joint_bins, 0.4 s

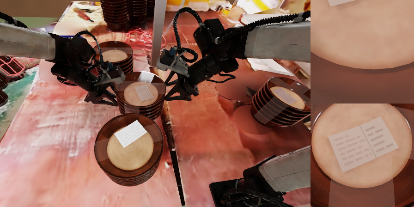R joints 16 87 62 -42 -38 -57, 294 -119 140, 12 68 -72, 99 -16 2, 60. L joints -21 115 80 -47 46 74, 323 55 74, -17 -70 -69, -98 17 7, 33. Camera -15 -14 465, 62 -14 -78, -13 -99 7

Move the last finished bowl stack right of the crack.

109 117 123 108 115 98 165 112 128 127 149 129 104 87
